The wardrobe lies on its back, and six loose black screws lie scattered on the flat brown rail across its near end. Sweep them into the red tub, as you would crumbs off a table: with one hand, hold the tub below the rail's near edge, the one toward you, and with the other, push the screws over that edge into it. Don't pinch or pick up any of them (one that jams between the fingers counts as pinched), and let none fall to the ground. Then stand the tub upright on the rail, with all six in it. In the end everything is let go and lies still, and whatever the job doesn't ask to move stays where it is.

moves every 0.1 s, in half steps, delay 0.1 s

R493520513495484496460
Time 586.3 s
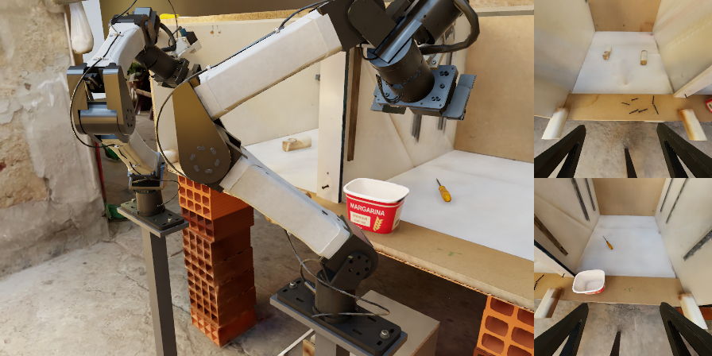C519 R568531413560552561573497432092 L456533525559556558570499429093

R482540526490470493460
R476554538486456488471
R474554545484448482489
R476564554481438485495
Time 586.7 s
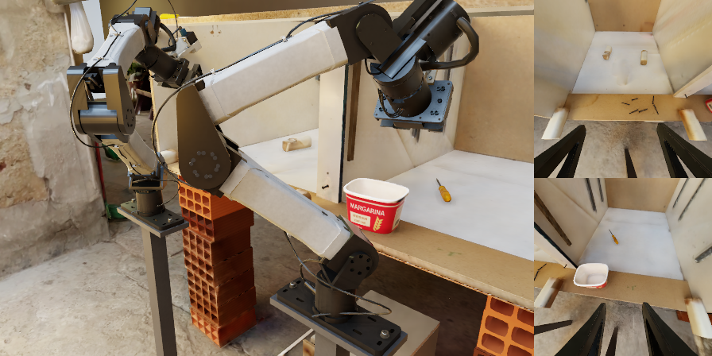C519 R566540417550555567583492444043 L456533525559556558570499429093

R476576561477428487500
R476576564476424485500
R473574563476422485500
R471562560478422481500
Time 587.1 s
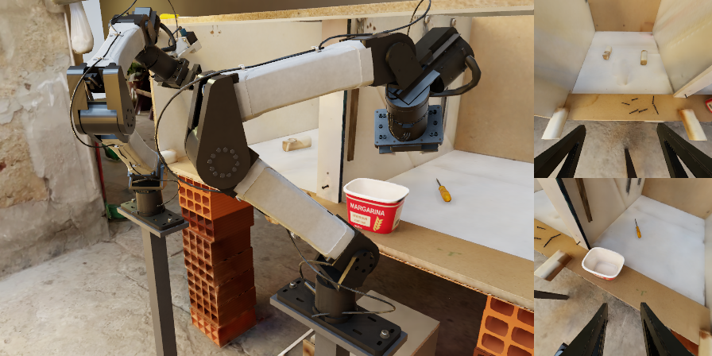C519 R563551424529563572596485475043 L456533525559556558570499429093

R472554559481422479500
R483538556481424475500
R494524555480426470500
R499516554481424469500
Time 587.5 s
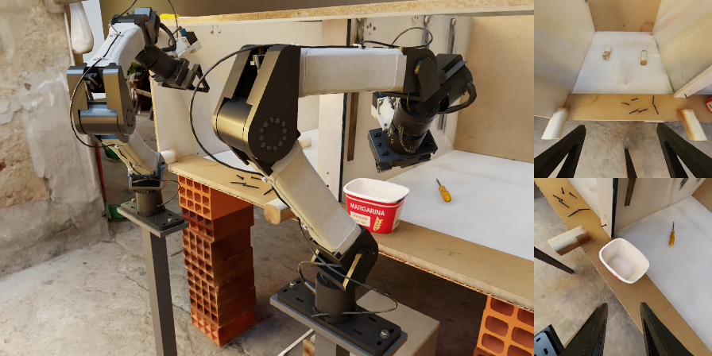C519 R559562433503572570597481516043 L456533525559556558570499429093

R501510554483424471500
R497510555485422474500
R497512555485424477500
R499506548487432480500
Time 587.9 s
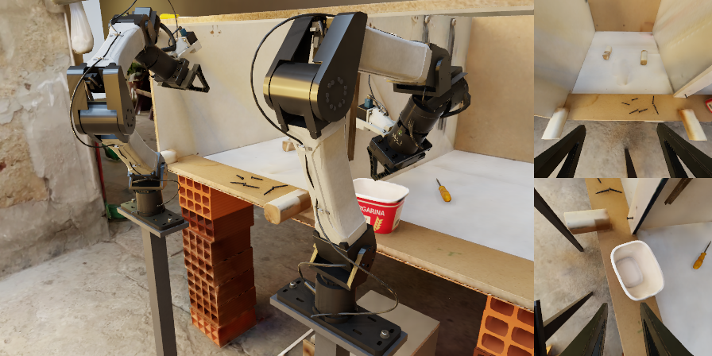C519 R559568443481581555579479558043 L456533525559556558570499429093

R501502544489438483500
R500496536493452488500
R495496529495464494500
R495492519499478496500
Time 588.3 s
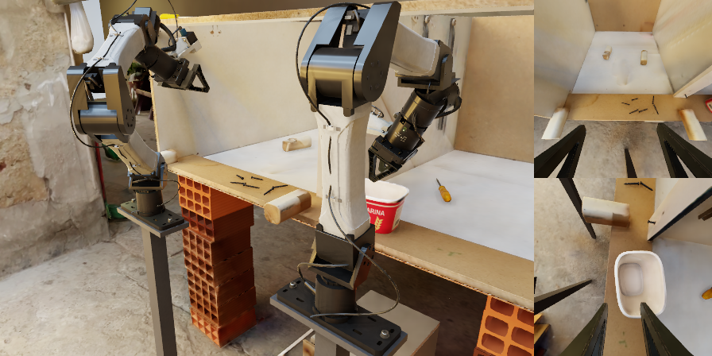C519 R558570447471586541561483578043 L456533525559556558570499429093

R499490516502486496500
R501488512503492498500
R501488512503494498500
R500490510503494498500
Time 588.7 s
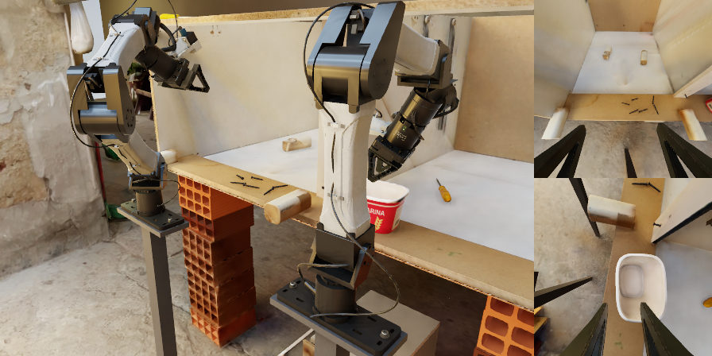C519 R558570448470587540558484580043 L456533525559556558570499429093

R500488510503494498500
R499492508
R499494506
hold
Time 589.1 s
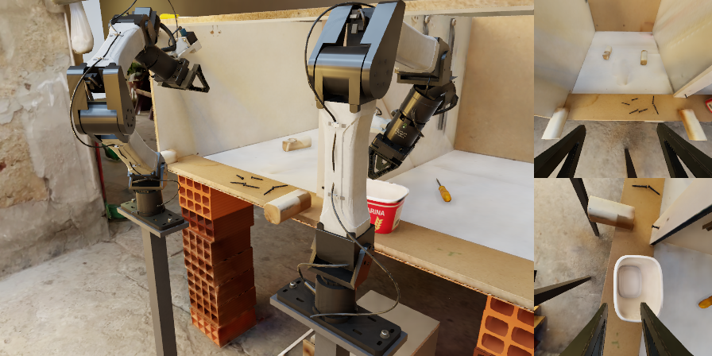C519 R558569449470587540556482581043 L456533525559556558570499429093

hold
hold
hold
R486516495500504503500
R476534491496506505500
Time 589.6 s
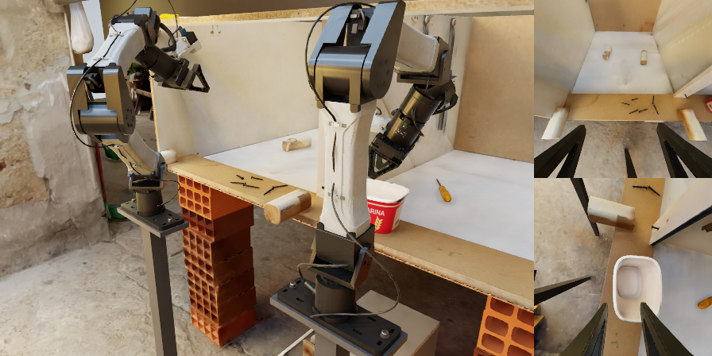C519 R558569449470587540555482581043 L456533525559556558570499429093

R466564491496504505500
R462580494498502504500
R471586495
R480586493494502505500
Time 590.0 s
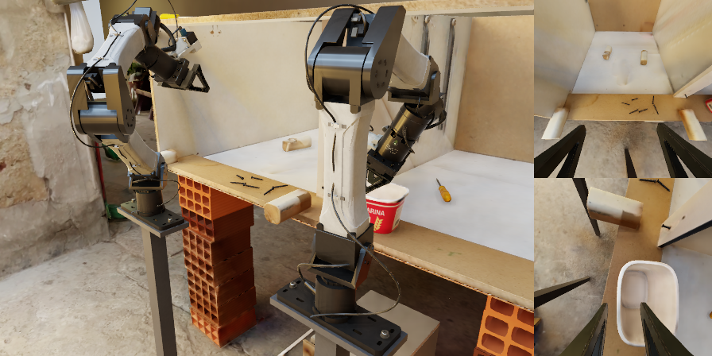C519 R553581450469586539553482583043 L456533525559556558570499429093

R492560499495504504500
R500540503497504502500
R500524497498504501492
R497518492497504502492
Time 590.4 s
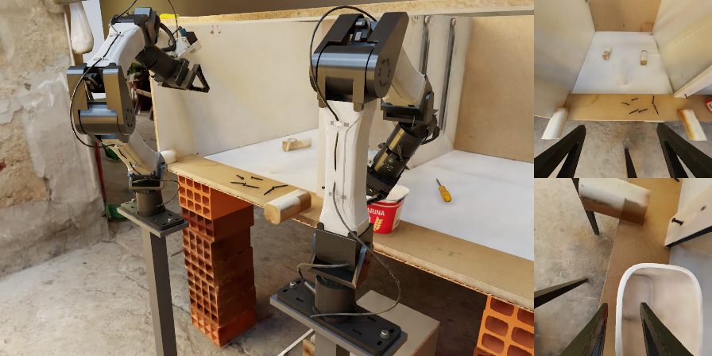C519 R554586452469586540553480583039 L456533525559556558570499429093

R494518489495504504500
R494518489495504504500
R494518489495504504500
R494518489495504504500
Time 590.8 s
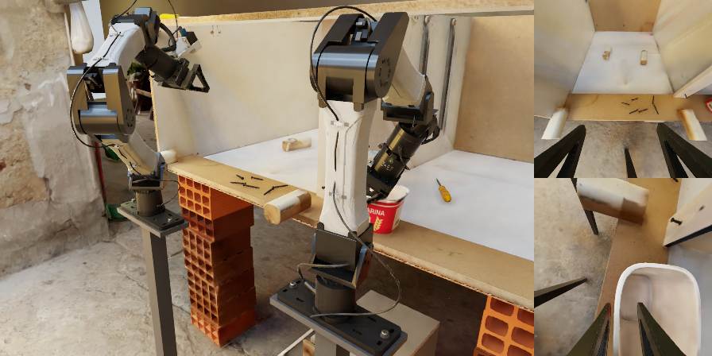C519 R554586452469586540553480583035 L456533525559556558570499429093

R496514491497504502489
R498508494497504502489
R499504496498504501495
hold
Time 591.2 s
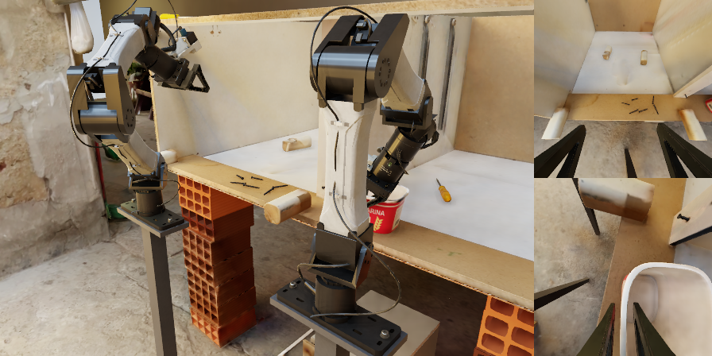C519 R553588451468586539554482582025 L456533525559556558570499429093

hold
hold
R503498500502500499476
R503498500502500499476
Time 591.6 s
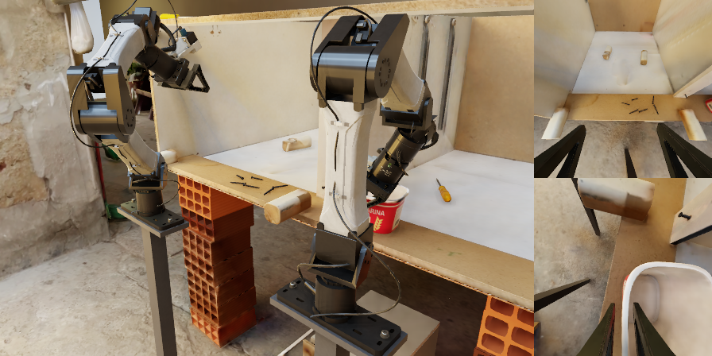C519 R553588451468586539555483582007 L456533525559556558570499429093

R503498500502500499494
hold
hold
hold
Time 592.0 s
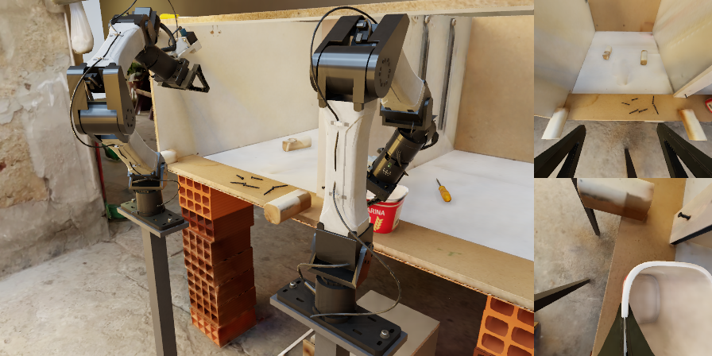C519 R553588451468586539555483582003 L456533525559556558570499429093

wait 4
R503458510506500495498
R507418520512500493498
R481394537518500501498
R454386555524498509498
R409394565523492520498
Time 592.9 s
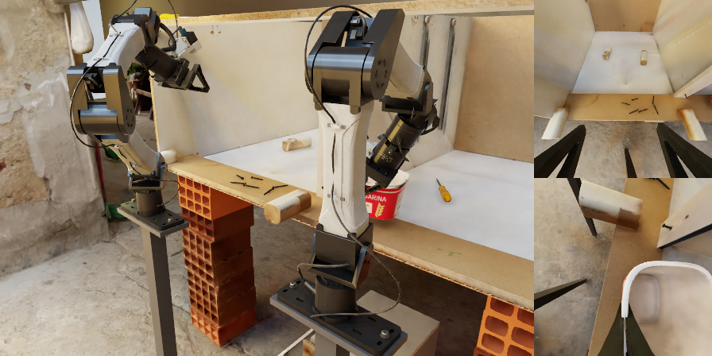C519 R551578454470584544553476581003 L456533525559556558570499429093

R383396572522490526498
R372394576522490529498
R368394571520490530498
R369414575513492527498
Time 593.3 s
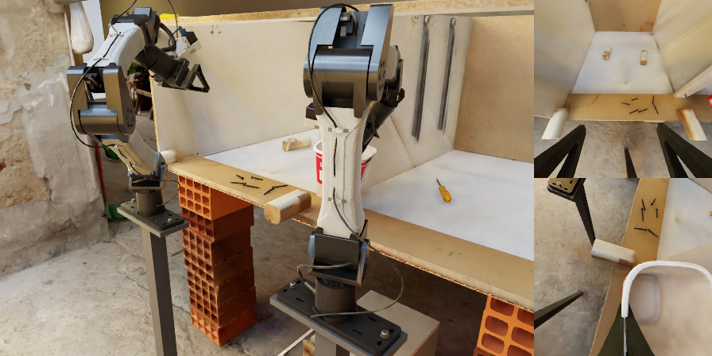C519 R532565465457576549548473584003 L456533525559556558570499429093

R366436575508492527498
R363468572501496522498
R365498568497500515498
R368550545483502508498 L502500499500502500500
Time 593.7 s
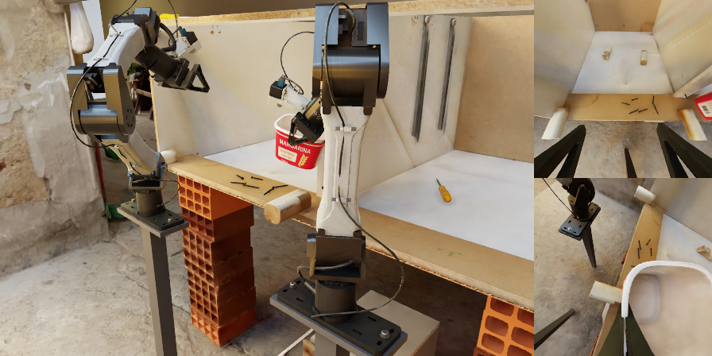C519 R508559477447568550542470586003 L456533525559556558570499429093

R376590529477504503498 L503500498502504499500
R386616519472506499498 L513524507500514497460
R393632511470506493498 L525548516498526494460
R401632513473508491498 L535576529501540492460
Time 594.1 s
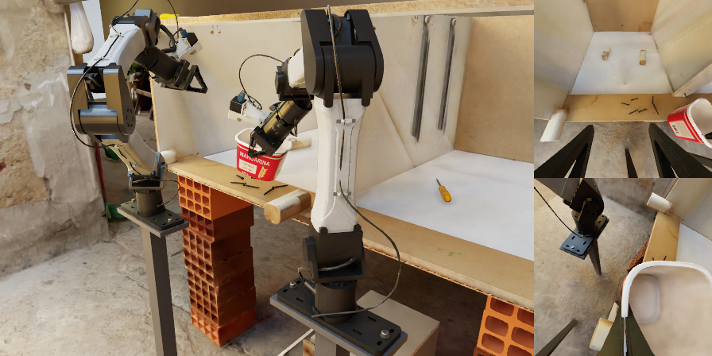C519 R487573481445572543539477589003 L458536526562556555567499426054

R406632512477506490498 L542588538506548488460
R408620528483508491498 L550604542509558486460
R404606543491506492498 L557612542512566483478
R411606558501506489498 L556616543514566482500
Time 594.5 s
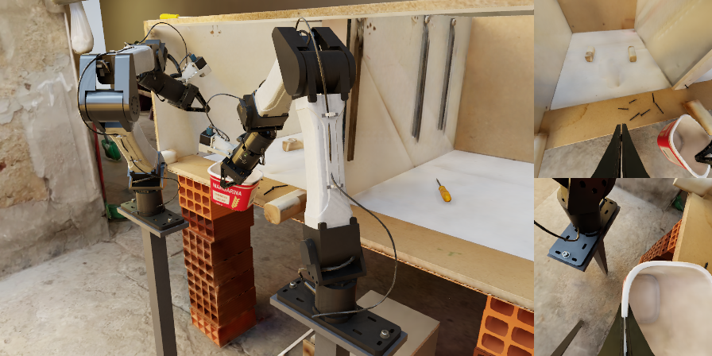C519 R472591483447577536537482591003 L463551535575552542550498413002

R417604569509506488498 L554614541517566482500
R443612577519504483498 L553600556522566483500
R465616582529502478498 L555582569529566483500
R504602590530502480498 L552578568527560482500
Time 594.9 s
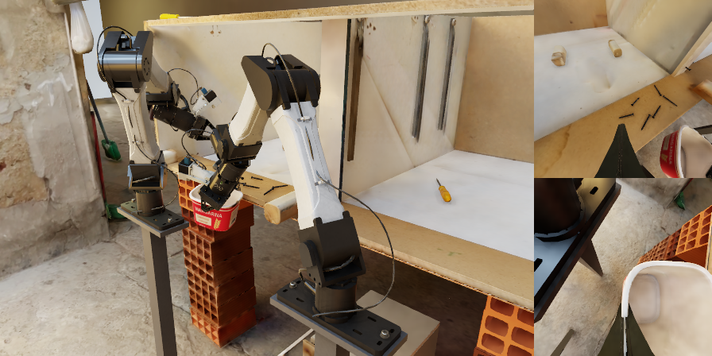C519 R459613495452577543536472589003 L471577547587547513517495402000

R532588594527502482498 L547572565525554481500
R537566565513504487498 L534562542515538483500
R542554541501506492498 L522552526504526489500
R525530523499504496498 L516520511504514492500
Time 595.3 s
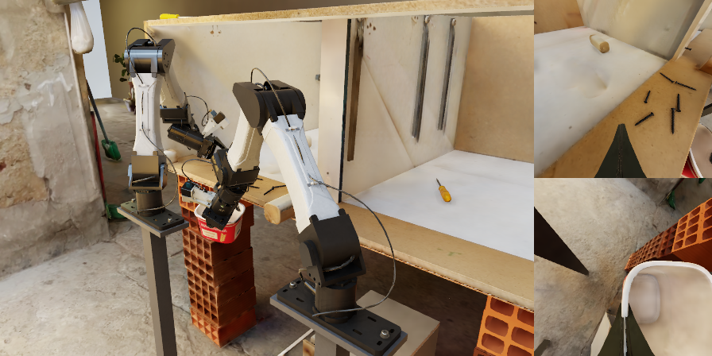C519 R464626502458577548534464587003 L476591555590543495496497400000

R509514521 L512500509508508491500
R500506520 L510488503507506492500
R499504518 L508488504504504492500
R499504518 L509490506504504492500
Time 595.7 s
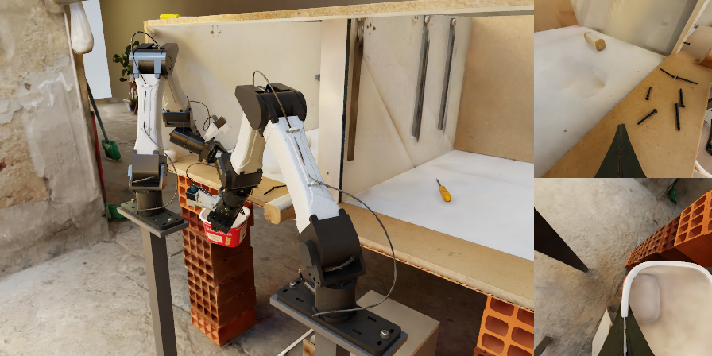C519 R465627502459577548535465587003 L476593556590543493493499400000

R499504518 L508490504501502492500
R501506514 L507494502501502494500
R503504510 L504496499
R502502506
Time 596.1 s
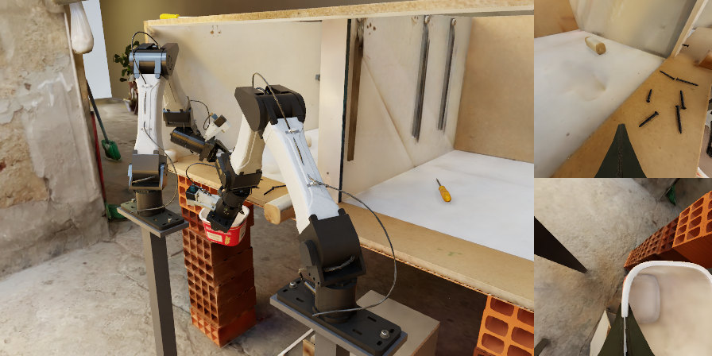C519 R465628504459577549534464587003 L477591556591540493492500400000

hold
hold
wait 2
R498500501 L512506506504510505500
L524510509507520510500
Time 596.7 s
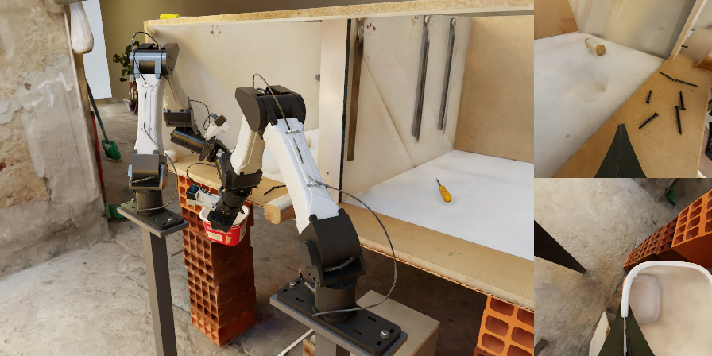C519 R465628505459577549535463586003 L478591556591540491491500400000

L547514509510532510500
L560516507510538510500
L549540505509530508500
L529564505508520507500
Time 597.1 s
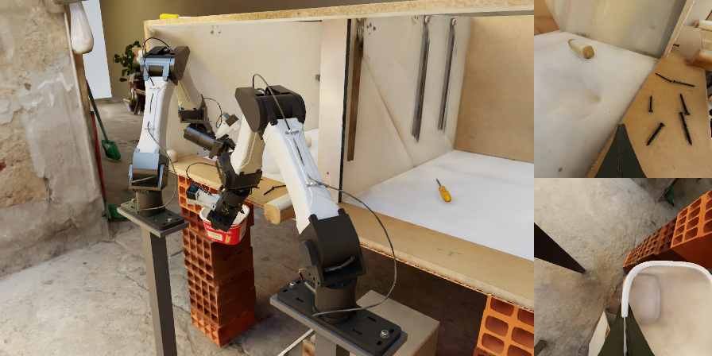C519 R465628505459576550535463586003 L486592557588542477474500403000

L503580488499508508500
L491582472492504509500
L489546463495502506500
L489522456500502507500
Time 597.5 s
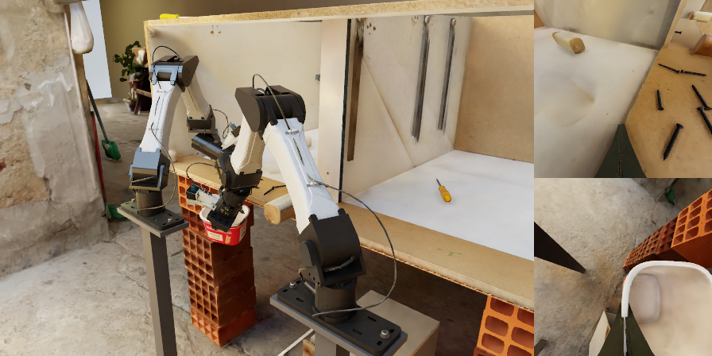C519 R465628505459577549535463586003 L489601556587540472469500405000

L485524444500504513500
L481524436501506517500
L483524435502506516500
L480524435504506515500
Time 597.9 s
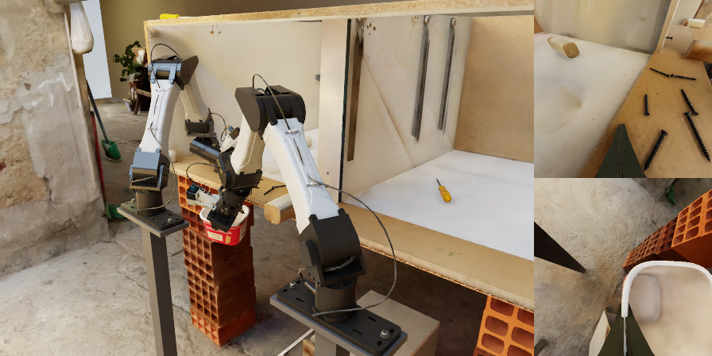C519 R465628505459577549535463586003 L489600549588537471468500405000

L479524433502506516500
L477524434503508518500
L479524436503508518500
L477524437505508516500
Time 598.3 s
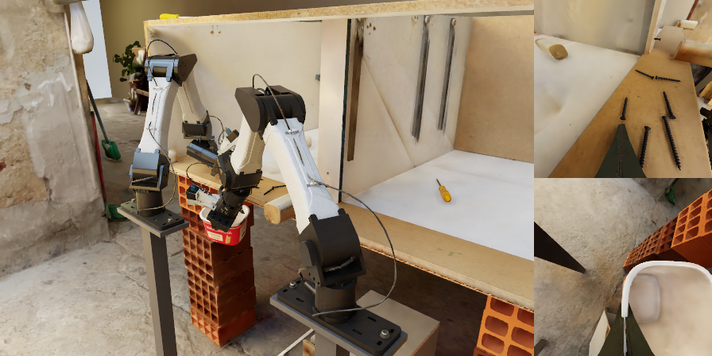C519 R465628505459577549535463586003 L488600540588537468466499406000

L474524437505506516500
L471526436506506518500
L471526436506508518500
L471526436506508518500
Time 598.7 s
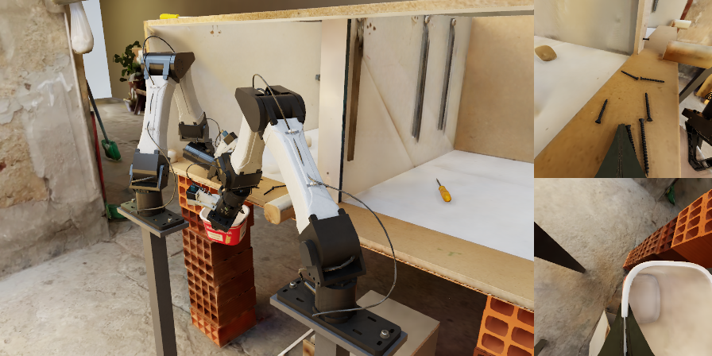C519 R465628505459577549535463586003 L486600532587537467465499406000

L468526442508506517500
L463526445508506517500
L462526444505506516500
L463526438503506518500
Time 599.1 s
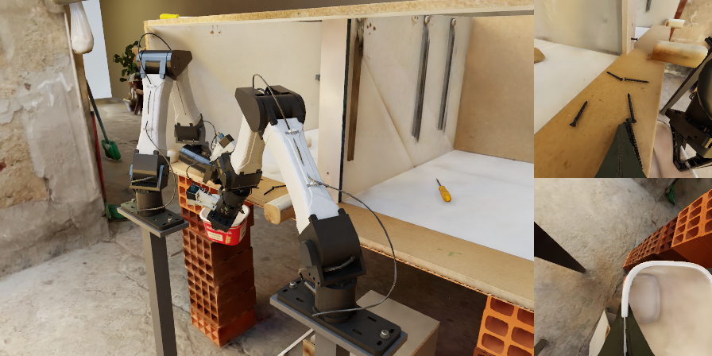C519 R465628505459577549535463586003 L484600525587536466463501407000

L460526435502506519500
L459526436502506519500
L461526446505506519500
L465526451505506519500
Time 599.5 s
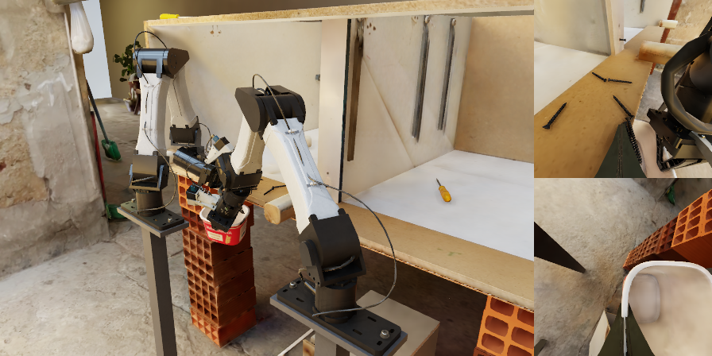C519 R465628505459577549535463586003 L481600517586536464462501408000

L474508479509504518500
L481488505511502517500
L489462516509504516500
L500440523510504513500
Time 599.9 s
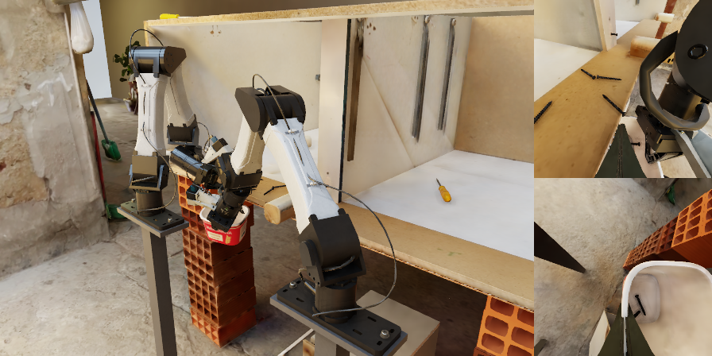C519 R465628505459577549535463586003 L479599515582542462459498409000

L512458541509508516500
L521482560509512521500
L532498578507516525500
L538506589503520528500
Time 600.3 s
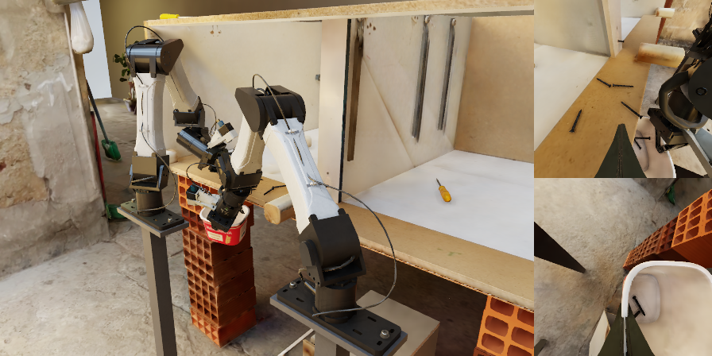C519 R465628505459577549535463586003 L483592525577549460453501412000

L533502570503516518500
L525500549506512508500
L509502518504506505500
L500504507502504503500
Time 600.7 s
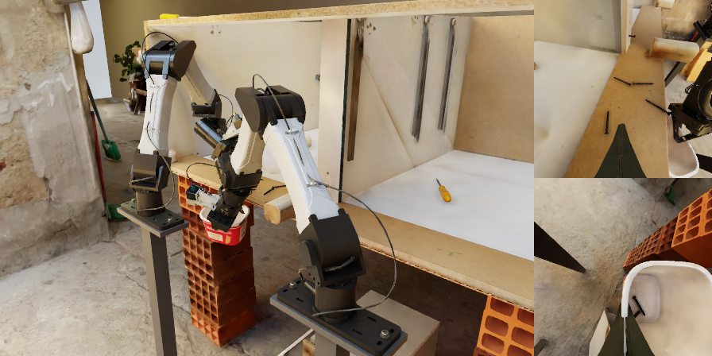C519 R465628505459577549535463586003 L489591535572553455447500415000

L494506499
L493506498
L493506498
L493506498
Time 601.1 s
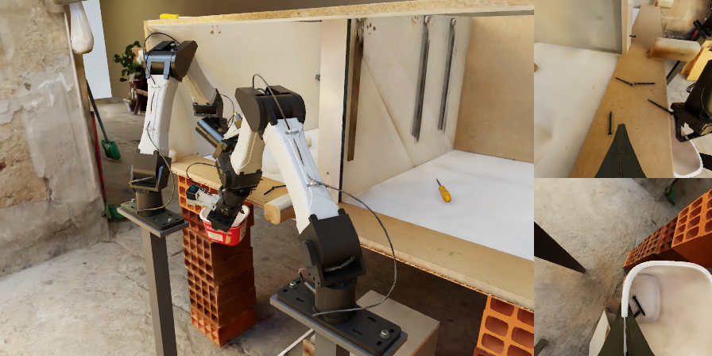C519 R465628505459577549535463586003 L489591535572553455446501416000

L494506499
L496504498
hold
hold
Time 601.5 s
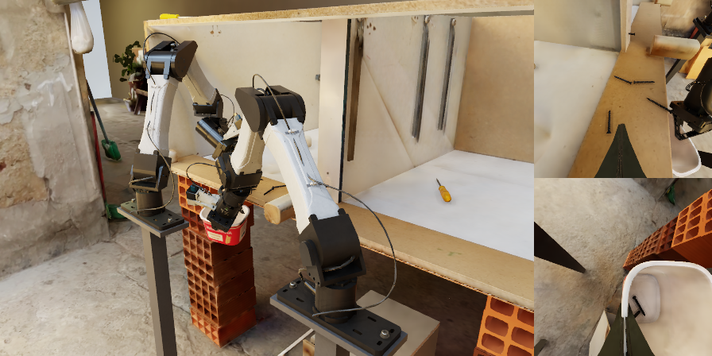C519 R465628505459577549535463586003 L489591535571554455446500416000

hold
hold
R511498494499508498498 L519492505495498494500
R523494487499516498498 L537486512490494487500
R520492477497520500498 L569484521485498481500
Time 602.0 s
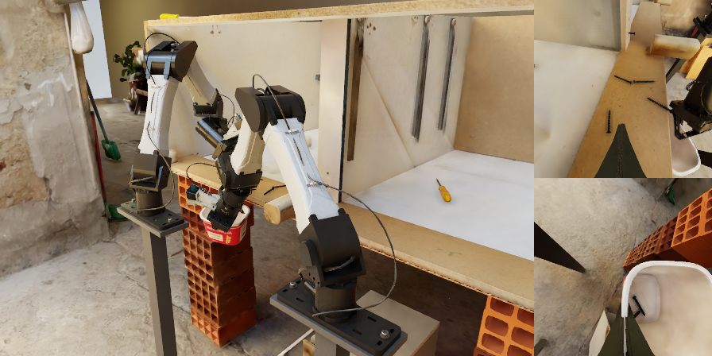C519 R466628505461577550536463586003 L490591536571553454446499416000

R512488466497522502498 L592484525482502476500
R514478469502526506498 L589496525485504477500
R515470471504528509498 L575506518487502480500
R521470481506524511498 L541536501487500490500
